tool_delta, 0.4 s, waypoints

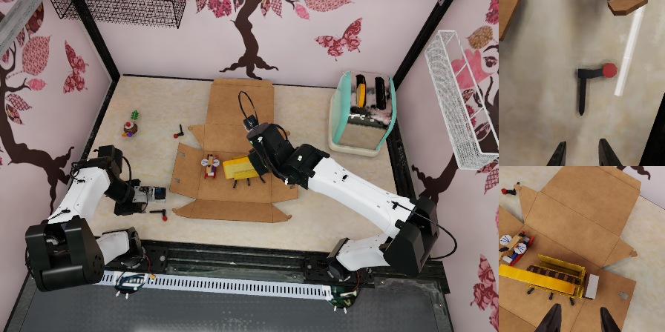R 48 695 455, -20 69 70, 84 -25 49, 32. L -318 862 344, 22 98 1, 7 0 -100, 27. Camera 915, 2 87 50, 100 -2 0

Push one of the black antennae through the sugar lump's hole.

R522496496497526462501 L505500501501503500499
